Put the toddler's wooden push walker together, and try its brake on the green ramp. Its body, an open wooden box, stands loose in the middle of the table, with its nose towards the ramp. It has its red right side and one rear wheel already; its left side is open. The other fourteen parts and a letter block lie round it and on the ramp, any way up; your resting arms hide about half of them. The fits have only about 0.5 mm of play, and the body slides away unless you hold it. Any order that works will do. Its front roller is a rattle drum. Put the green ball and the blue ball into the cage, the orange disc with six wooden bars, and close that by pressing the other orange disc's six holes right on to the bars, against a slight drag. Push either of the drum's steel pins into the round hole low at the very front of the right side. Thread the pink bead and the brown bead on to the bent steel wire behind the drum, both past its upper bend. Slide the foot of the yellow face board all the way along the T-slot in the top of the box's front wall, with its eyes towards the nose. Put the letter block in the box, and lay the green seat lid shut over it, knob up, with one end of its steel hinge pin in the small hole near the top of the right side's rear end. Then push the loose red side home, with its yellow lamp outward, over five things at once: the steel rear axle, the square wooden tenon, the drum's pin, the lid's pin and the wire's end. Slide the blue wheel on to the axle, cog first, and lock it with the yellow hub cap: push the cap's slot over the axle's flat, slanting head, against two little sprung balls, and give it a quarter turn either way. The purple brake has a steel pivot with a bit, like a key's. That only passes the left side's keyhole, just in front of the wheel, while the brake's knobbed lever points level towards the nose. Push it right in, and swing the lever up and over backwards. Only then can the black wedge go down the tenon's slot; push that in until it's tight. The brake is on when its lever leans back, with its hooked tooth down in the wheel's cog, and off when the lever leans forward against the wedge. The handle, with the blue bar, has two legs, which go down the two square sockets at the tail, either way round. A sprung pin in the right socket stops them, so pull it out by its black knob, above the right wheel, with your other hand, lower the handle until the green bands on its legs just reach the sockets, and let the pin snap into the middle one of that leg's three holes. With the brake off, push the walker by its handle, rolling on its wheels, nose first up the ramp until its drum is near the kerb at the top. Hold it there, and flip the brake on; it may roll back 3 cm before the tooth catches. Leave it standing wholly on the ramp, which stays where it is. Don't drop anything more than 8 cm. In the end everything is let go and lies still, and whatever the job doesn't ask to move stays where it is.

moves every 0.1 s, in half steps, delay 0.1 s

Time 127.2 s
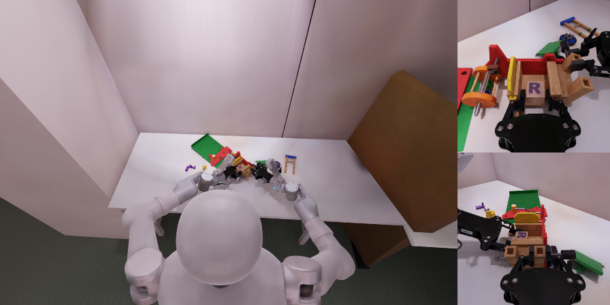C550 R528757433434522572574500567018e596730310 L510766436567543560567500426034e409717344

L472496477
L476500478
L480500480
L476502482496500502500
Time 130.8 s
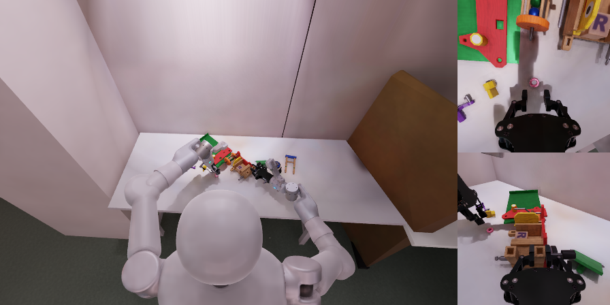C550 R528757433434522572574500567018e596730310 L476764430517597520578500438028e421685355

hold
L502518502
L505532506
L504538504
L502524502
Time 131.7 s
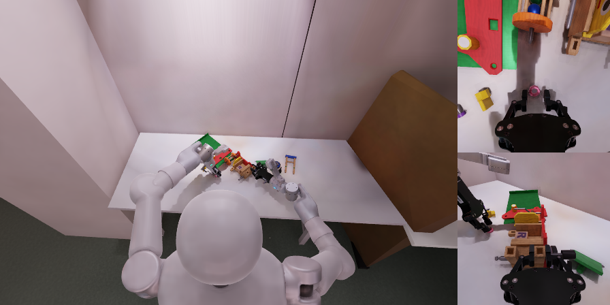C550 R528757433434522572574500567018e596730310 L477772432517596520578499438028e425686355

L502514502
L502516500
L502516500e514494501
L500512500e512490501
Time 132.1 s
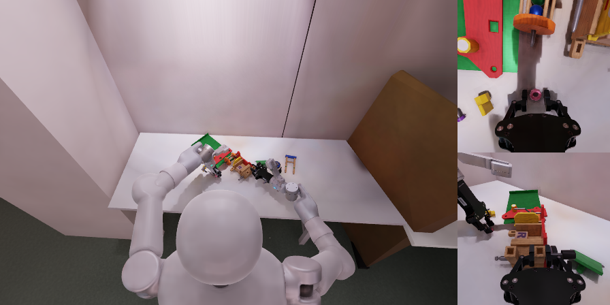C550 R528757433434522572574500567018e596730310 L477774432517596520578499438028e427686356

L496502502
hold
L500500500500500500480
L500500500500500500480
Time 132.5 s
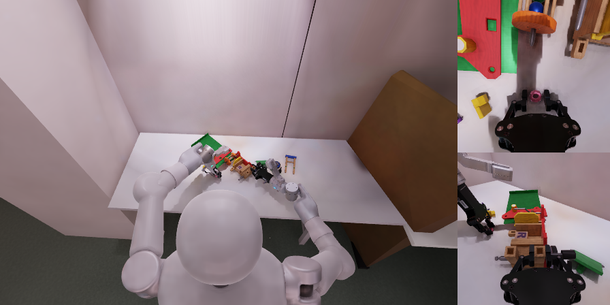C550 R528757433434522572574500567018e596730310 L477775432517597520578500438025e428685356

L500500500500500500487
L500500500500500500489
L500500500500500500489
L500500500500500500489
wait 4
L500474500
L500448500
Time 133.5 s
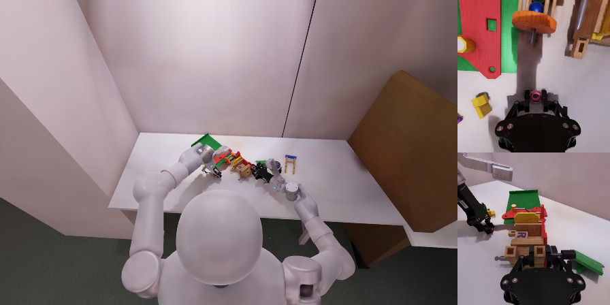C550 R528757433434522572574500567018e596730310 L477775432517597520578500438020e428685356

L503452506501492488490
L505470508502484478490
L502486504501480472490
L506494501501480470490e451504491
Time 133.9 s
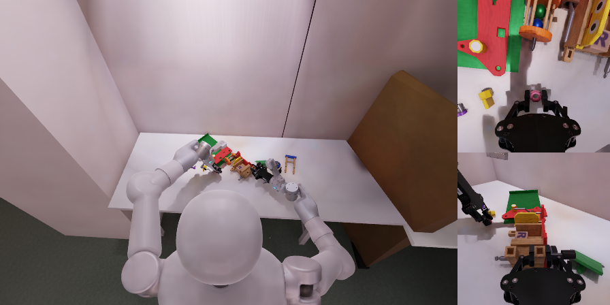C550 R528757433434522572574500567018e596730310 L479766433525594523582492444020e422682355

L504496502499480468490e453506489
L500494504499480470490
L503494506501478468490
L506498503501478468490
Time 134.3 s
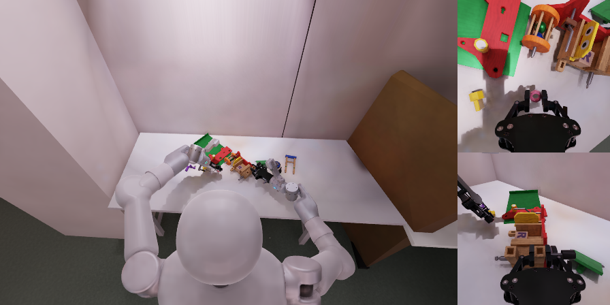C550 R528757433434522572574500567018e596730310 L481764435543586528585472456020e413684353

L504498502499478468490
L506496501499480468490
L506496503499480468490
L506496503499478468490
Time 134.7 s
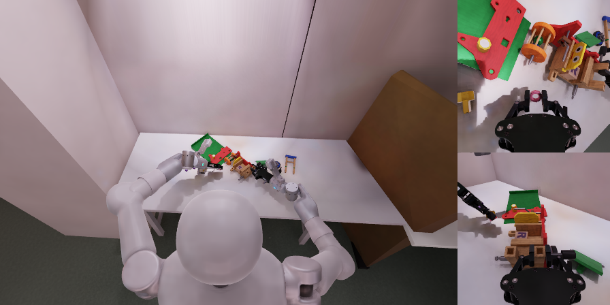C550 R528757433434522572574500567018e596730310 L483762436557574537582453469020e404689349

L506496501499478468490e463554475
L506498501499480468490e467560473
L506500501499480466490
L508498501499480468490
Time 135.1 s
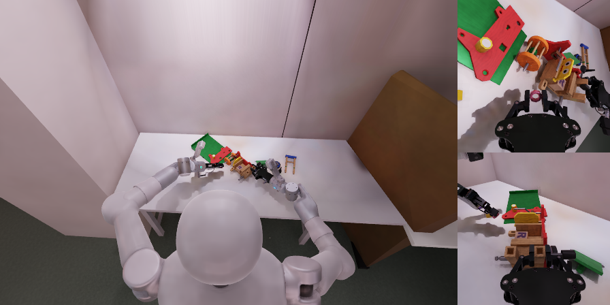C550 R528757433434522572574500567018e596730310 L485760438566559547573434480020e398698345

L508498501499478468490
L508498501499478468490e485562471
L506500499499480468490e489568469
L506502499499480466490
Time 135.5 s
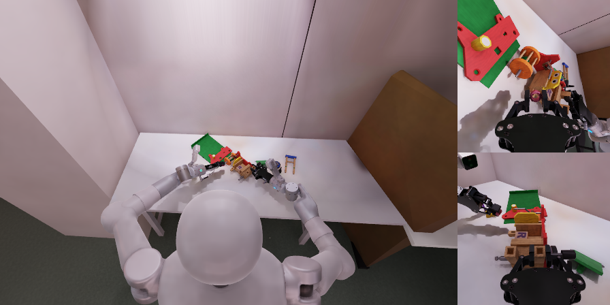C550 R528757433434522572574500567018e596730310 L487757440570540559556417491020e395708340

L508500499499480466490
L508498501499480468490
L508498501499480468490e513570469
L512498499499480468490e521578464
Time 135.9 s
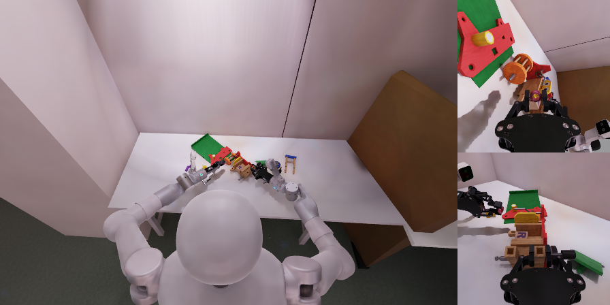C550 R528757433434522572574500567018e596730310 L488755441568525569538408496020e395716336

L512504497497478466490
L512502499499480466490
L512498501501480468490e537564468
L508500501499480468490e545568463
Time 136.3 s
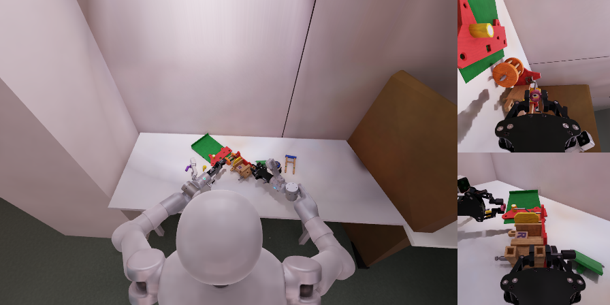C550 R528757433434522572574500567018e596730310 L490753442561509579516401499020e400728331

L510510501496486476490
L509514505497494488490
L509508509499496494490
L509508509499496494490e537530486
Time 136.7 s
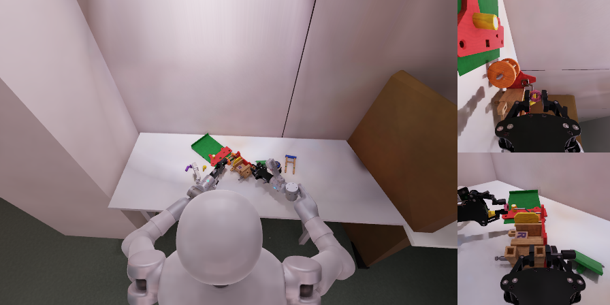C550 R528757433434522572574500567018e596730310 L492753443555502583502400501020e406737327

L507506505e532532481
L500510500
L498506498
L500504498
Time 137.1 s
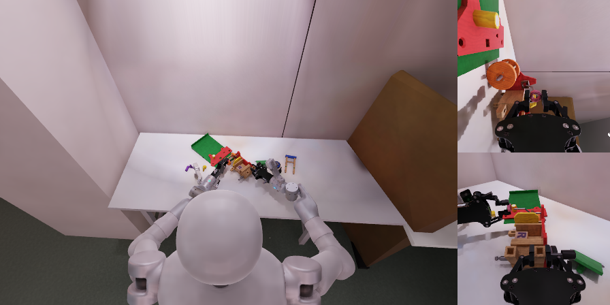C550 R528757433434522572574500567018e596730310 L493754444554501584500400501020e411741325

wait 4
L509502507
L515504515
L518500518498498502490
L518498518e529504509
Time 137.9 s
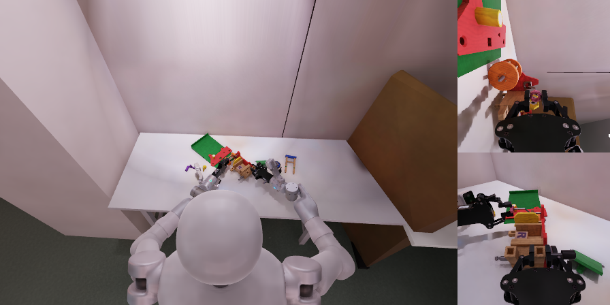C550 R528757433434522572574500567018e596730310 L494755446554502584500400502020e413741326

L520496518495500507490e527502509
L516500517491500509490
L509496511497500506490
L507496509497500506490
